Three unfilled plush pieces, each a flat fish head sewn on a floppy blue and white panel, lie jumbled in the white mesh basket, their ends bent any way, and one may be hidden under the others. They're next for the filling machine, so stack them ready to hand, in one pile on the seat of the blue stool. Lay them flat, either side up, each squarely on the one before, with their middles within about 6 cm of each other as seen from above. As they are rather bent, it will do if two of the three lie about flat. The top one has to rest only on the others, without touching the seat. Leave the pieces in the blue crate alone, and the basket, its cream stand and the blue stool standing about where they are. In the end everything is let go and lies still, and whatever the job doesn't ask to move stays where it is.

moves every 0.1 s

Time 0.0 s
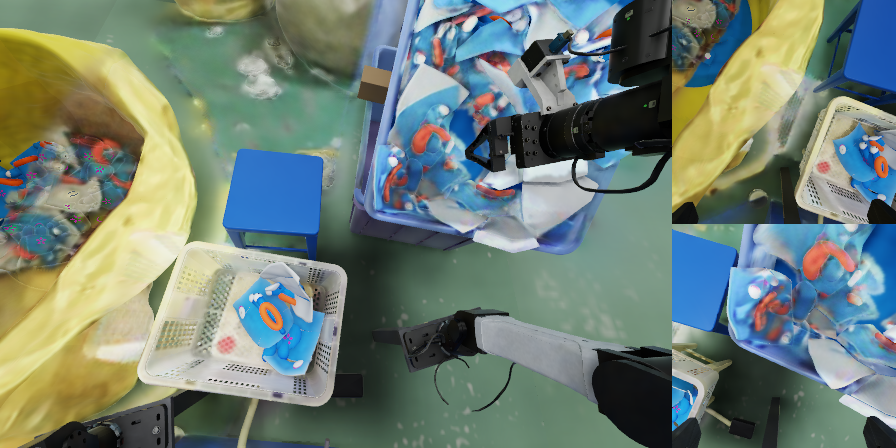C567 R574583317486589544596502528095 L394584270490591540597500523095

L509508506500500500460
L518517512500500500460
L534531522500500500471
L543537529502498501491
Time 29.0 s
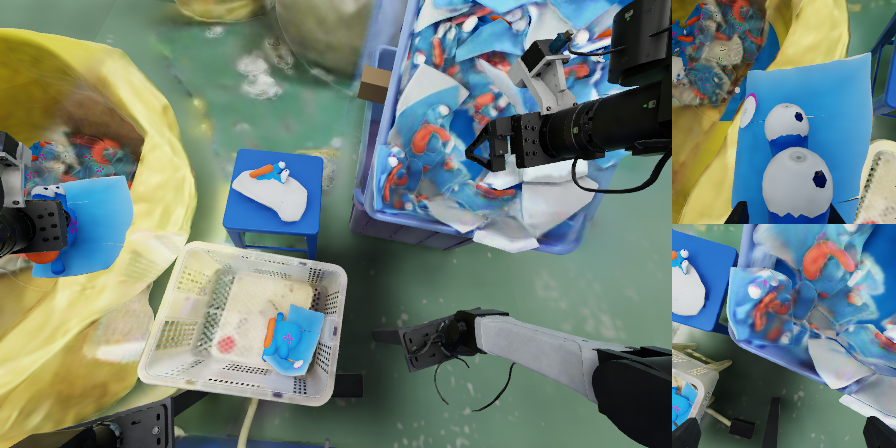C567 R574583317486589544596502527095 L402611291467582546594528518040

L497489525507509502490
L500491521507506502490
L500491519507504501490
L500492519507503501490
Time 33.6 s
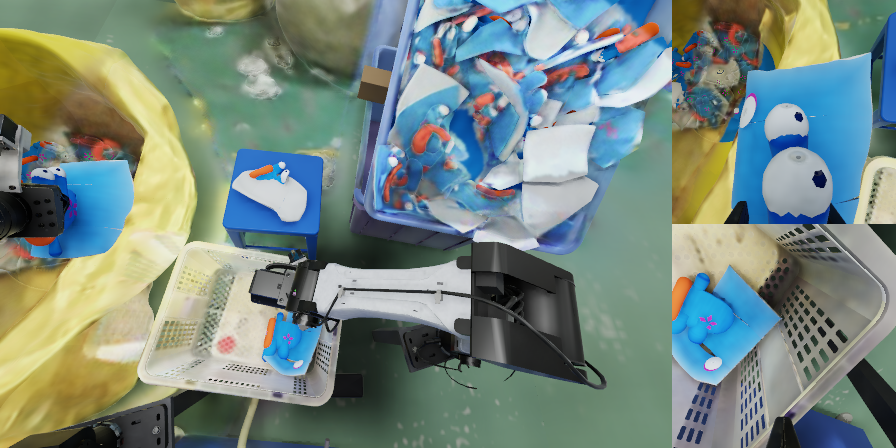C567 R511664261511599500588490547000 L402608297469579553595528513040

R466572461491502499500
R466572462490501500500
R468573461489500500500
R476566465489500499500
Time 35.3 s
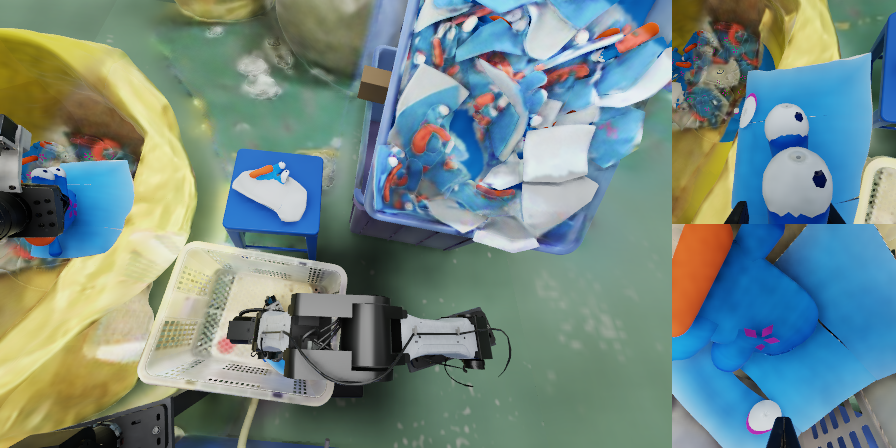C567 R498704241515597482587496550000 L402608297469579553595528513040

R502499500
hold
hold
hold
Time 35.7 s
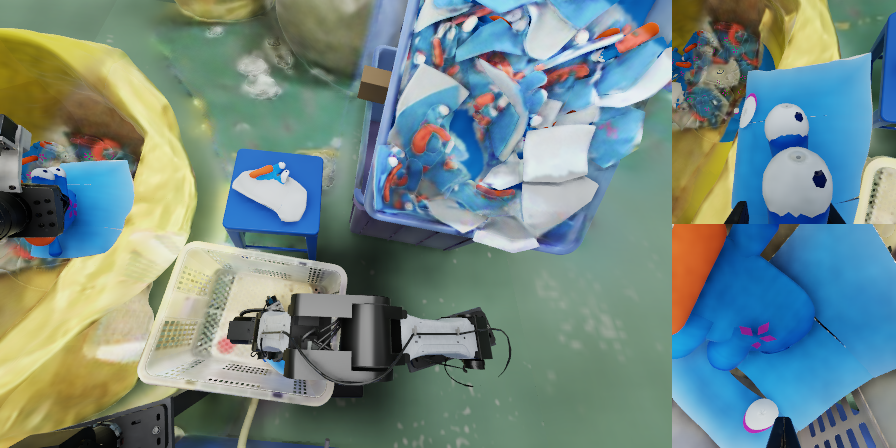C567 R498704241516597482587495550000 L402608297469579553595528513040

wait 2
R499506499
R500513497
R501526494
R501536492
R499541491
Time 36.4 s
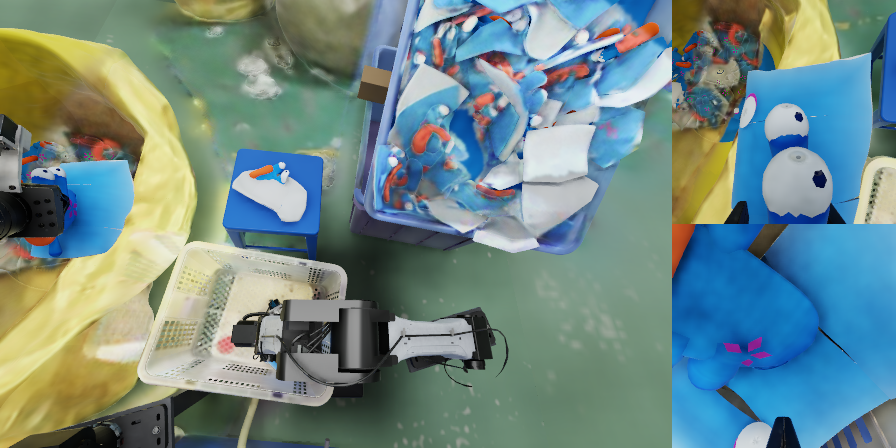C567 R500712239519597483586492550000 L402608297469579553595528513040

R496541491
R483528500500501504500
R471515509500501504500
R462504517500501504500
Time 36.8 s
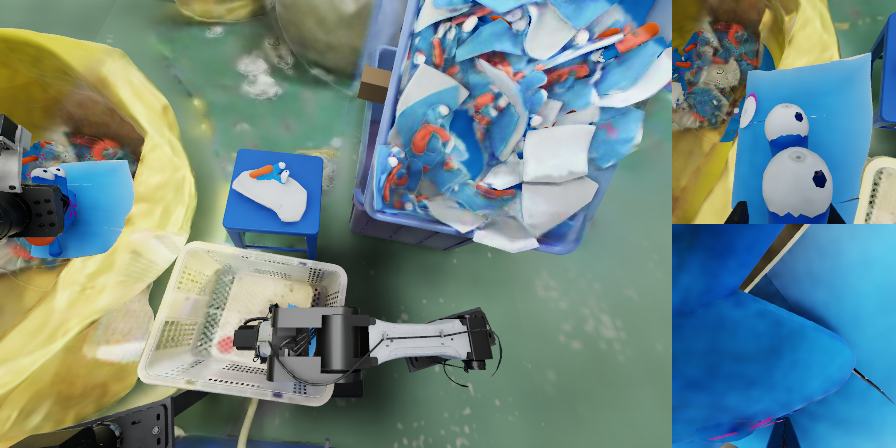C567 R498721238520596482586491550000 L402608297469579553595528513040

R459500520500500504500
R461500523500500504500
R467501524
R471503524
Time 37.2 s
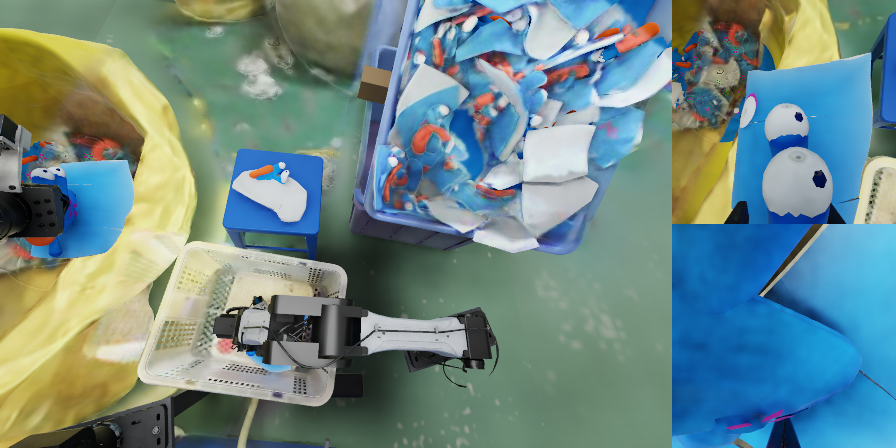C567 R486720243518596480587493549000 L402608297469579553595528513040

R469503526
R467504527502498503500
R463504530502498504500
R466498528503498505500
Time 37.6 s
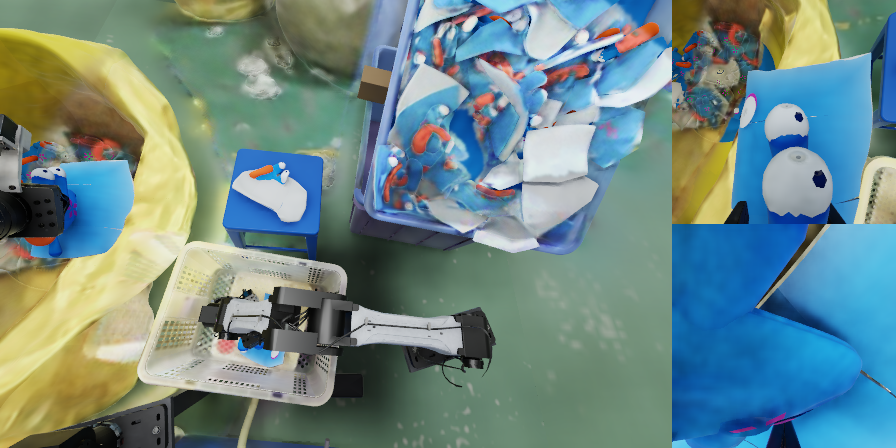C567 R478720247522595478587491549000 L402608297469579553595528513040

R471492525504498506500
R486478516504498506500
R500468508503498504500
R507460502503498502500
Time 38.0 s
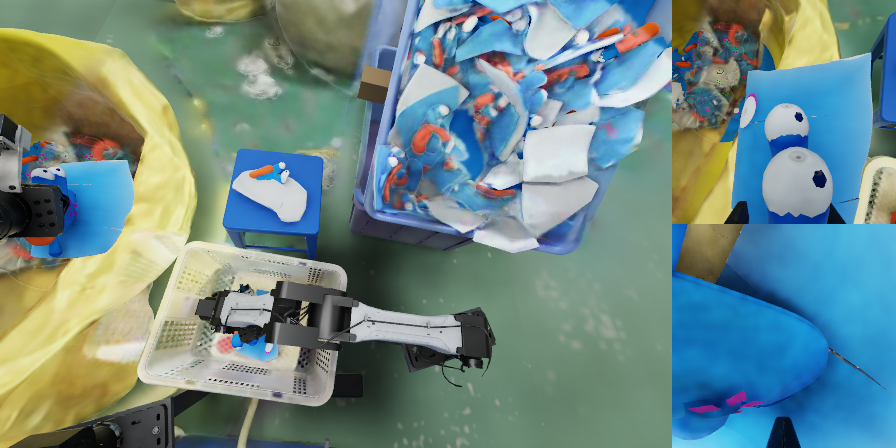C567 R479717250523595479587490549000 L402608297469579553595528513040

R495452502503498506500
R484457504503499509500
R486465503503499508500
R490478503502499506500
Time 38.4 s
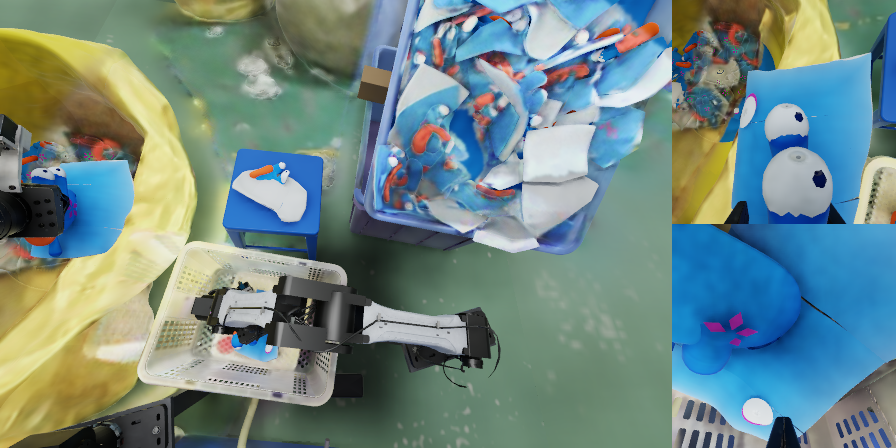C567 R479707250520596480587492549000 L402608297469579553595528513040

R493486503502499505500
R492489503502499505500
R489488504502499505500
R486486504502499506500
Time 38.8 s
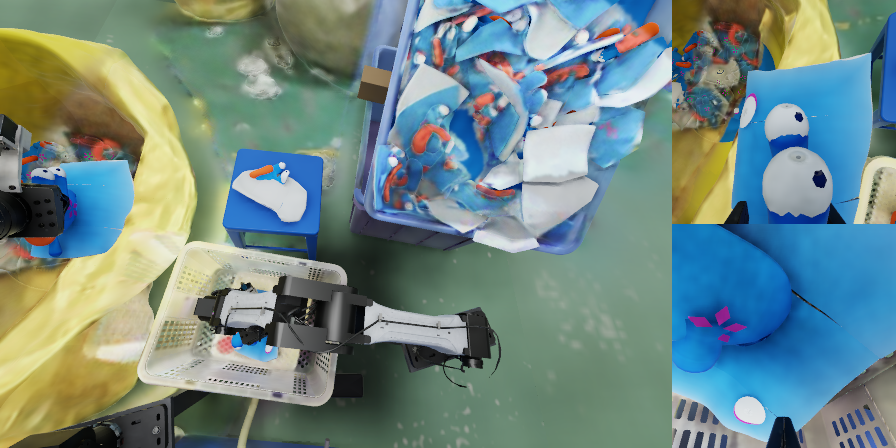C567 R480708249521596480587492549000 L402608297469579553595528513040

R486486504502499506500
R487487504502499505500
R492491503502499503500
R498498502
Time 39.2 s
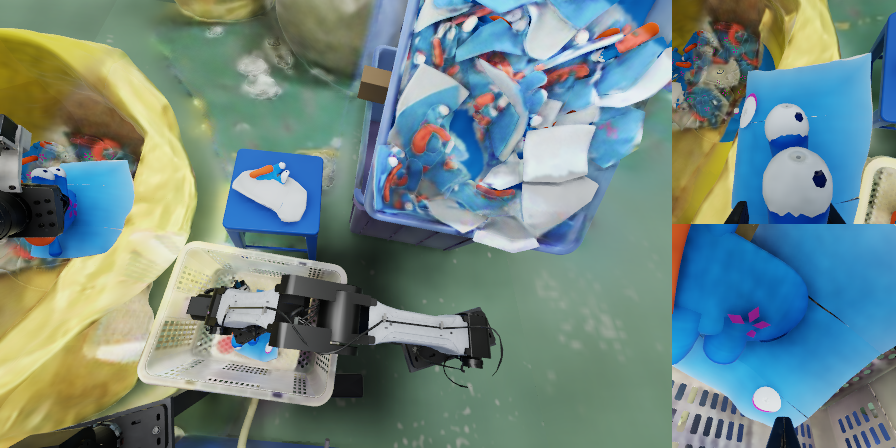C567 R476704250516597481587495549000 L402608297469579553595528513040

R502502501
R502503500
R502502499
R502502499
R502502499
R502502499
R502502500
R502502500
R502502500
R502502500
R502502500
R502502500
R501502500
R502502500
R501502500
R502502500
R502502500
R507502498498494502540
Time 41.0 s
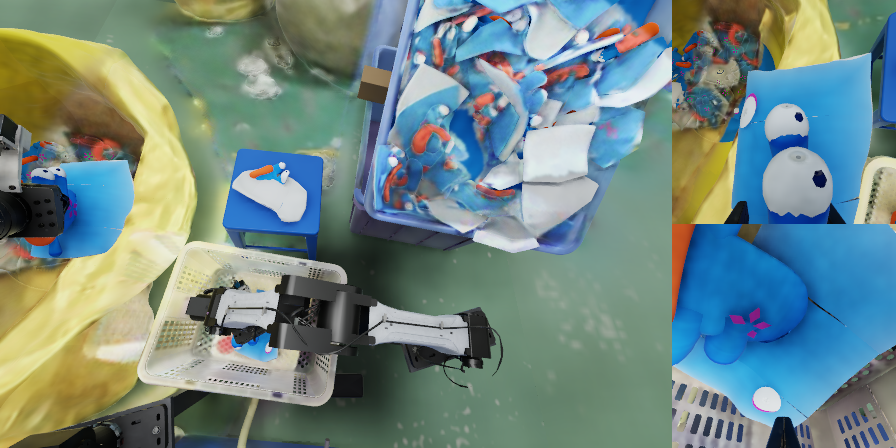C567 R476704250516597482586495550007 L402608297469579553595528513040

R513501497497488505540
R520500495494478510533
R515490495492470517509
R493482498493464525505
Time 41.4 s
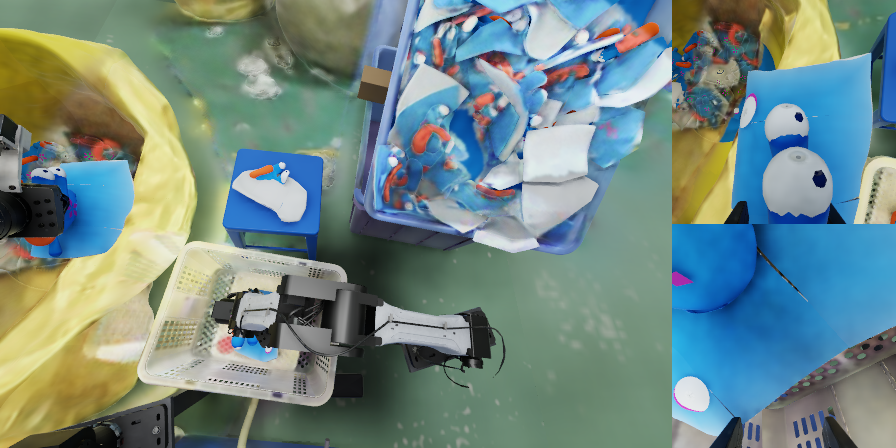C567 R490708249523595481577495564047 L402608297469579553595528513040

R477481501495460530500
R471484502496459532500
R476488502497458530500
R480489502498458529500
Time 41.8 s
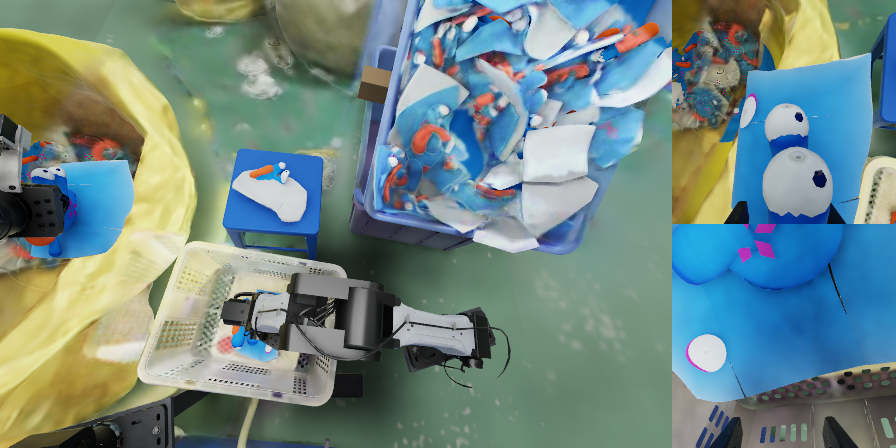C567 R491706249509598481541514590048 L402608297469579553595528513040

R479488502498457529500
R477486502497457530500
R475485503497458531500
R475484503497458531500
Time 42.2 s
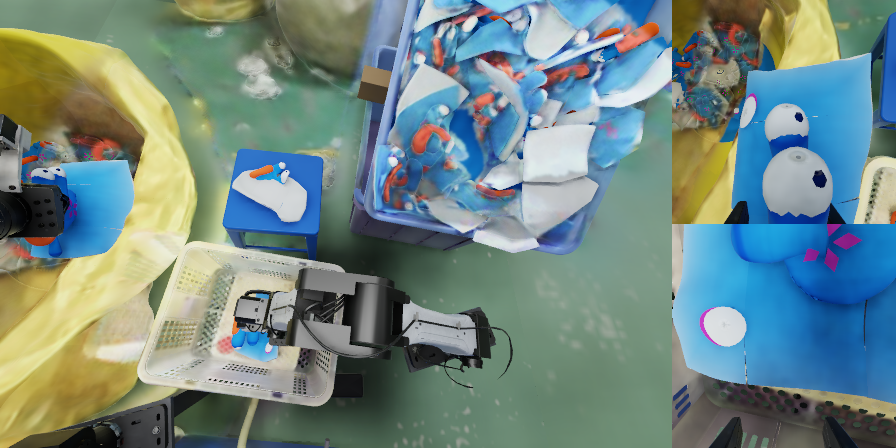C567 R492707250498598479499521598048 L402608297469579553595528513040

R477484502497457531500
R477484501497456531500
R478483500497456531500
R479482499497456530500
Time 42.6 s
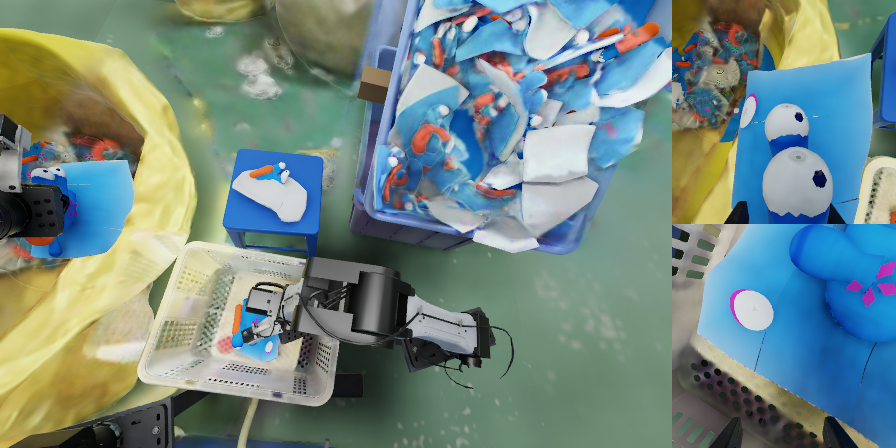C567 R492708251489596473456520588048 L402608297469579553595528513040

R481481499497456530500
R484481500498457531500
R488481500500457532500
R494481502503458533500
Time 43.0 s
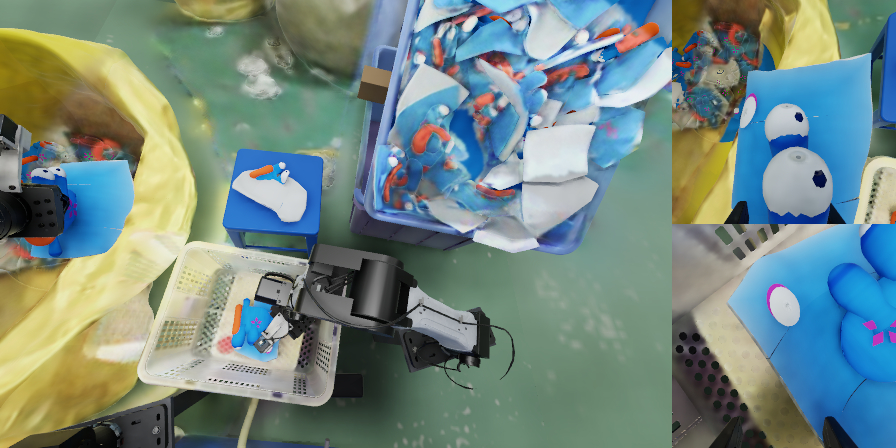C567 R492708253481592466422508563048 L402608297469579553595528513040

R495480503505459534500
R493480504505463533500
R490480505505467532500
R488480503504474527500
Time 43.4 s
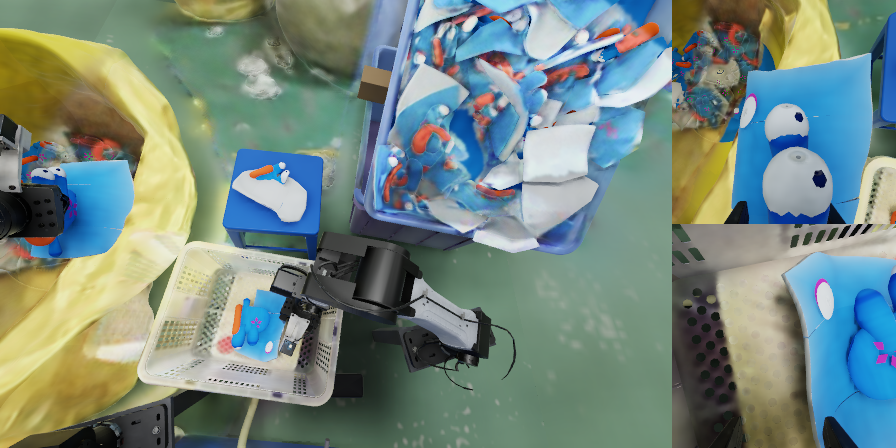C567 R496707255474589462406487533048 L402608297469579553595528513040

R488480502502479523500
R486481500501486518500
R486481499499492514500
R487482498498496511500
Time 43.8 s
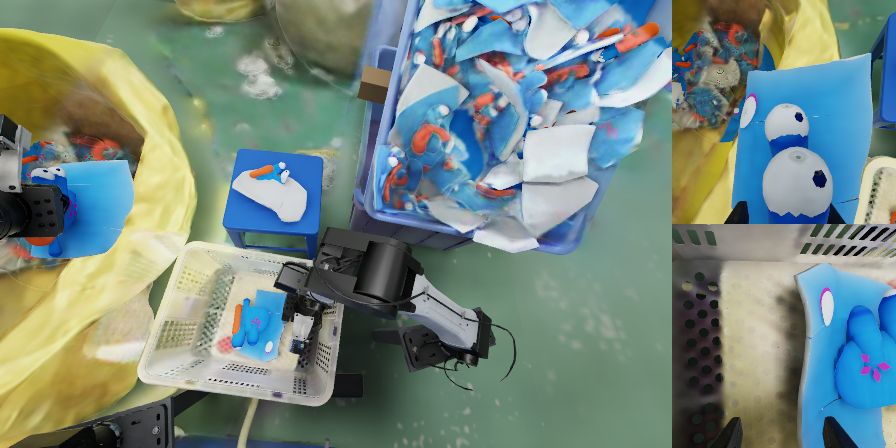C567 R495707255470587461405476519048 L402608297469579553595528513040

R488483498497498509500
R489483499497499508500
R490484499497499507500
R491486499498500506500
